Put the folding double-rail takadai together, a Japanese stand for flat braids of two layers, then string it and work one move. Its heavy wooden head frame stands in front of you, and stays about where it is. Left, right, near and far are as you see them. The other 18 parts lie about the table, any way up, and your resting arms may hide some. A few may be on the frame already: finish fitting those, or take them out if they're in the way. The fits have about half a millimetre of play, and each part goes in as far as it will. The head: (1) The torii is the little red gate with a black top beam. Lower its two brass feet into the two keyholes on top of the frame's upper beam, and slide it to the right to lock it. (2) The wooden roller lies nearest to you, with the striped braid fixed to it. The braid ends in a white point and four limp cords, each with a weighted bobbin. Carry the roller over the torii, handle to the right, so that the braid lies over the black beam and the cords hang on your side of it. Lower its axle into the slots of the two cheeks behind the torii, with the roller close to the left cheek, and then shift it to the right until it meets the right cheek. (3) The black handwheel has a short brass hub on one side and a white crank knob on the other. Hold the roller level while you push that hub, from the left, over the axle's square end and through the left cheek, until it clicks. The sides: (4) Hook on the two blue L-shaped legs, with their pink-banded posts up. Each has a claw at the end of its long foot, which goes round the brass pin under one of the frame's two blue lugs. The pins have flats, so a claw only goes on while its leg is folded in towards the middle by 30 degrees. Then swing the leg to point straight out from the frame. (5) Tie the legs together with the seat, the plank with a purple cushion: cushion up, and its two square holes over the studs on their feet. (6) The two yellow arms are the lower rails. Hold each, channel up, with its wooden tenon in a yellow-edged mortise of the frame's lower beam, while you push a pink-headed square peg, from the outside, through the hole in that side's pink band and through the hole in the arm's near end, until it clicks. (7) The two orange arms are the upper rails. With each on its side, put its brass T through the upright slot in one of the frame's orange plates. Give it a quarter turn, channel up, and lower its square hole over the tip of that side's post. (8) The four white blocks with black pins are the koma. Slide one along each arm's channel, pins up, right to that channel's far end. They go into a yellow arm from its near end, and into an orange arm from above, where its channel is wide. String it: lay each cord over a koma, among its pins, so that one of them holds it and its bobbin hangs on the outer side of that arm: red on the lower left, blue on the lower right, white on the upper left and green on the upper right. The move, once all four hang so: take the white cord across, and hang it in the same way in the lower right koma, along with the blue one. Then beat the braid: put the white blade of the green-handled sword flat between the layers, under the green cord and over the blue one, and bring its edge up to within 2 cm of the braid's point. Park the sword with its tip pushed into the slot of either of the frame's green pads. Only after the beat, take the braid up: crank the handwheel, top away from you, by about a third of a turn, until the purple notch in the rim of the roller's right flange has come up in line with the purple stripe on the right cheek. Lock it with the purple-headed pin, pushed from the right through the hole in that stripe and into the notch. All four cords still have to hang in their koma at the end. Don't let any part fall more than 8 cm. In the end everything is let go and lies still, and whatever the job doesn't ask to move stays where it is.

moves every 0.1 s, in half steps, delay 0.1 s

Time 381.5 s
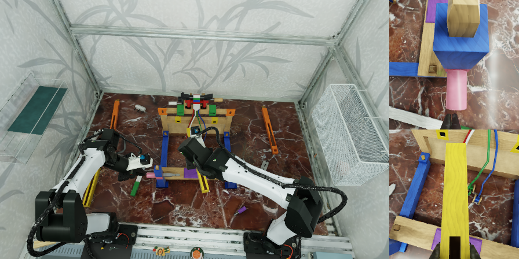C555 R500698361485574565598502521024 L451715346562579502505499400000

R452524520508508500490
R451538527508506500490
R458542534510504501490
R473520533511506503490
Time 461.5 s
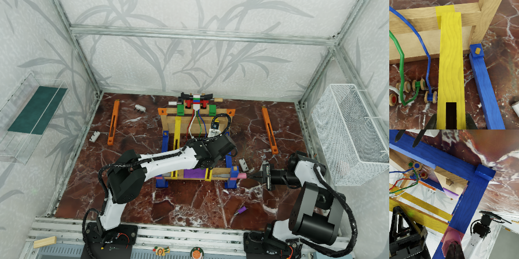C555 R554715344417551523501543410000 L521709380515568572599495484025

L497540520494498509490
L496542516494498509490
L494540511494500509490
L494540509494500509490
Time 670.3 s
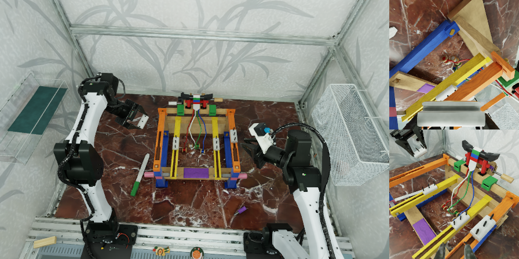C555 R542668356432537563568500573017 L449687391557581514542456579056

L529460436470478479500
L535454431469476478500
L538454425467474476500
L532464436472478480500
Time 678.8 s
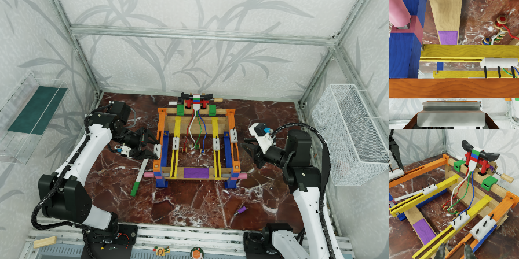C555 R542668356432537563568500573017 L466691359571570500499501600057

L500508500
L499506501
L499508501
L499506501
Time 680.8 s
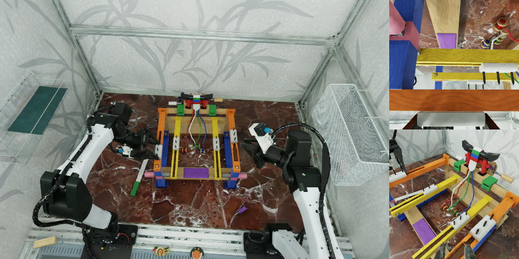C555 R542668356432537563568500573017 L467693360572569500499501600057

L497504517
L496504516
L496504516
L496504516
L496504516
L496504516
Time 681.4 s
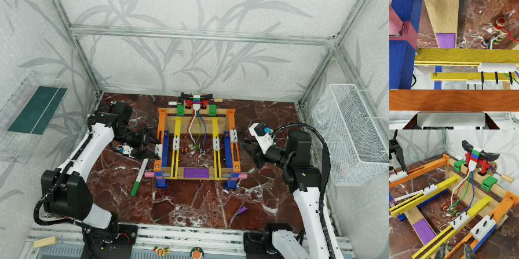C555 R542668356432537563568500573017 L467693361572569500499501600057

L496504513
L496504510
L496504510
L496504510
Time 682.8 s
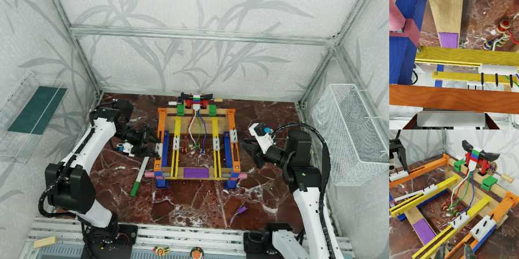C555 R542668356432537563568500573017 L467692362572570495500507600057

L497506548514498503500
L497504531508498503500
L497502525
L497502520
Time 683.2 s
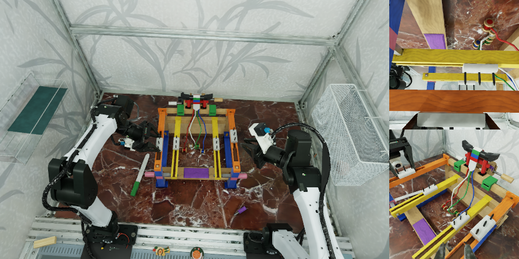C555 R542668356432537563568500573017 L467693369571570499499502600057

L497502520
L497502520
L497502517
L497502517
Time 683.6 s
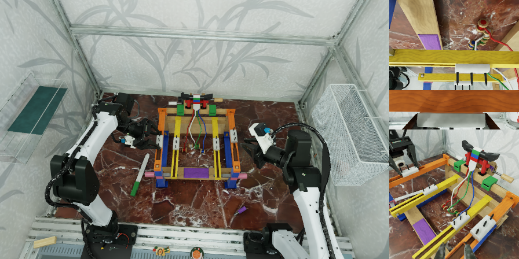C555 R542668356432537563568500573017 L467693372571570500499501600057

L499502516
L499500516
L500500514
L499502513
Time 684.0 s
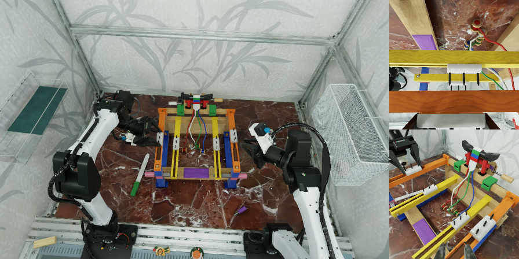C555 R542668356432537563568500573017 L467693375571570501499500600057

L499500510
L499500513
L499500513
L500500511
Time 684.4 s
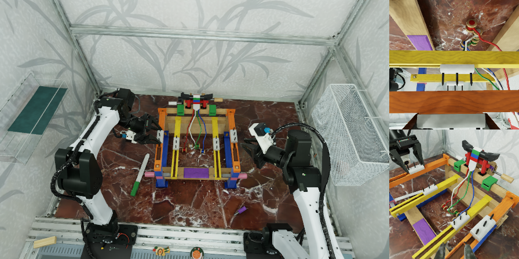C555 R542668356432537563568500573017 L467693378571570501499500600057

L500500508
L500500508497500503500
L500500508
L499500507
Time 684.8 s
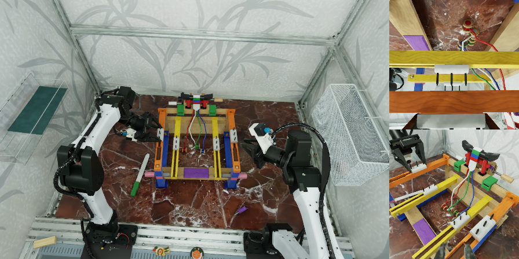C555 R542668356432537563568500573017 L467693379571571500499501600057

L499500507
L499500507
L500500508
L500500508
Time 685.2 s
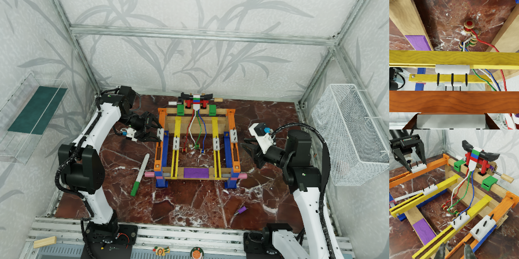C555 R542668356432537563568500573017 L467693379570571499500502600057

L500500508
L501500507
L500500508
R506510497487506507500 L500496497500500500500
R510522496473512516500 L501490487497500497500
R516532493460518520500 L501490487497500497518
R516542490452520526500 L501492487497500497518
R514548489448520527500 L479474490497500500511
R513550487445520530500 L456454493
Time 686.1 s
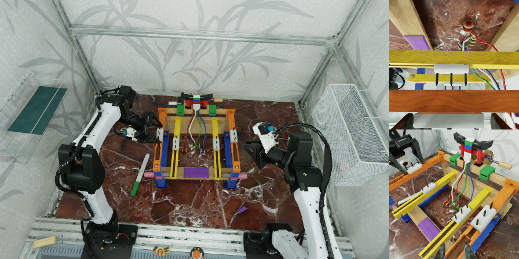C555 R545672356435542563574518565017 L467693380570571500500501600074

R513550484445520530500 L439458476497500497500
R511548483445520530500 L433478451494502494500
R508544483449516528500 L449512427494504489500
R506540483453514527500 L467524405494506483500
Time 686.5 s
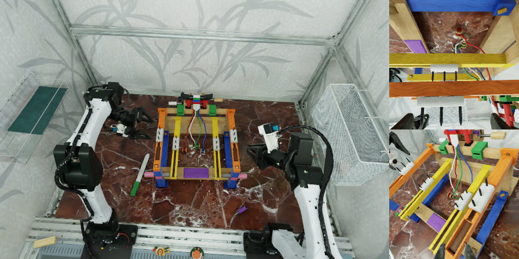C555 R548678355436548560577540549017 L455692381570572503496499600074

R503536483458512526500 L484526397497506477500
R503532483459512524500 L488522407503506475495
R503532483460512523500 L487524417506504475495
R503532483460512523500 L488526421506504475495
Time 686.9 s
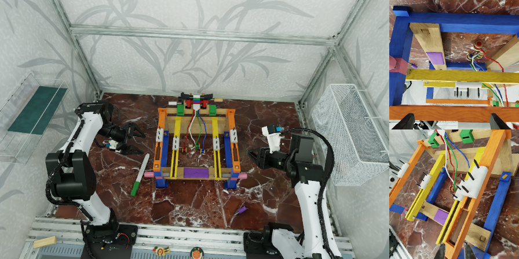C555 R550682354436553556576555535017 L449700367574567500497503600070

R503530483462512524500 L488526421504504473495
R503532483461512526500 L488526421506502472495
R503530483462512524500 L493520428506502475495
R501534482458512526495 L494522426506502475495
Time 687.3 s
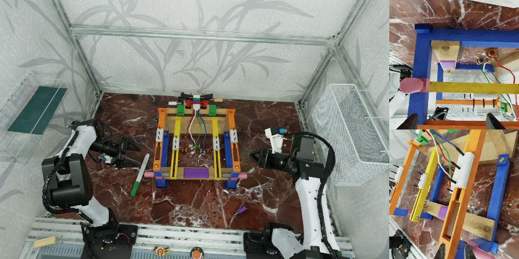C555 R551686354436555553574564522017 L445708359579562500497503600065

R503536480453514527495 L494522426506502475495
R499528482463510523495 L500510441504502479495
R500528480461512526495 L513504448503502480495
R500528477459514527495 L522500452501502482495
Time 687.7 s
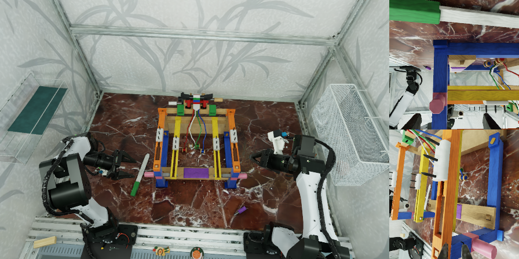C555 R553690353435559548568573503008 L441715350583556502498499600057

R504536479452518531495 L538498456496500482495
R504540476448518533495 L548488469496498484495
R503540475446518534500 L547478481499498487495
R501538473446518534500 L542476486496496487495
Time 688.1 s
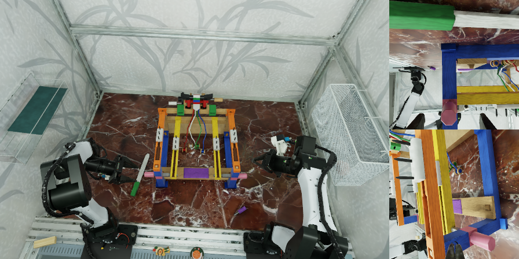C555 R556696352433561542558579480000 L445717347584554501501496600050

R500536475446518534500 L531478486490494487495
R498534473446518534509 L527482482487494487495
R498532473446520534500 L525482480487494487495
R498530473448520536500 L523482477489494489495
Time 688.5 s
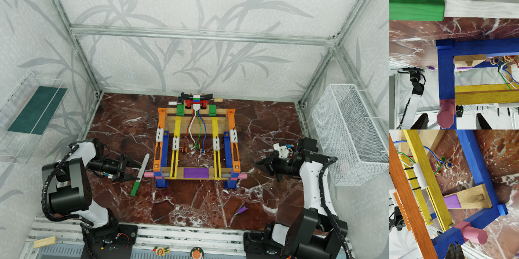C555 R559702351429561536546578457000 L446717348584554502501496600044

R498528473448520536500 L520480477490494487495
R498528473448520536500 L520480477490496487495
R496526473449518534500 L520480477489496486495
R496524473451518533500 L518480476487496487495
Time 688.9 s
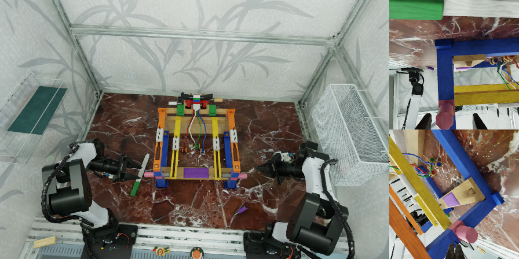C555 R562708350426560531532571437000 L447717348584554503500495600037

R496520473452518534500 L518480476487496487495
R496520473453518533500 L518480476489496489495
R494518475455518531500 L518480476489496489495
R491516475455516531500 L518480476487496487495
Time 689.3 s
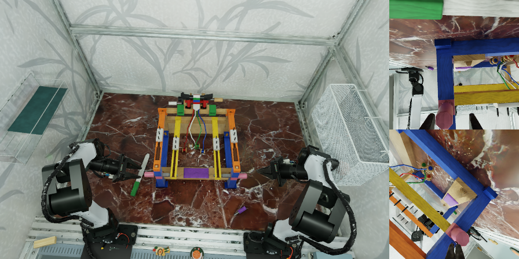C555 R564712348423558526519561423000 L447717348584554503500495600030

R486514475456516533500 L518482476489496489495
R482514476456518533500 L518482476489496489495
R470504476465514527500 L518482476489496489495
R465496482473510521500 L520482474489498489495
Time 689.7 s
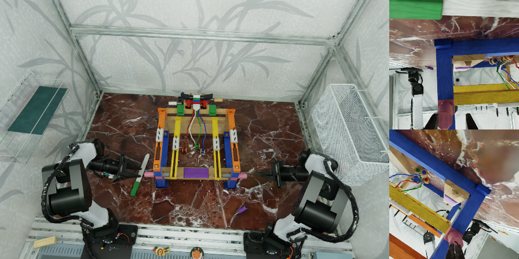C555 R564716347419554523508549414000 L447717348584554503500495600023

R463492486483506517500 L520480474489498489495
R463490489487504513500 L517482477489498489495
R470488490490504513500 L514484480489496489495
R472486492492504511500 L513484479487498490495
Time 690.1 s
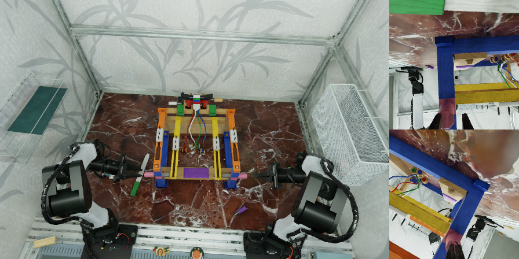C555 R560717346418553522506546411000 L448716348585553503500495600017

R472488492492504511500 L513486479487498490495
R472488489492502511500 L511486480489498492495
R474488489493502510500 L513486482489498492495
R479490490493502510500 L513486482489498492495
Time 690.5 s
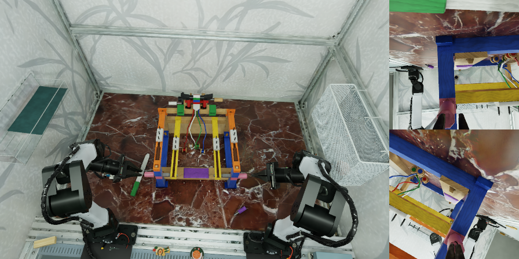C555 R559716347418553523505545411000 L448716347585553503499496600009

R479490487493502510500 L513486482489498492495
R482490487493500510500 L513486482489498492495
R484490487493500510500 L513486482489498492500
R484490487493500510500 L510488482491498492500
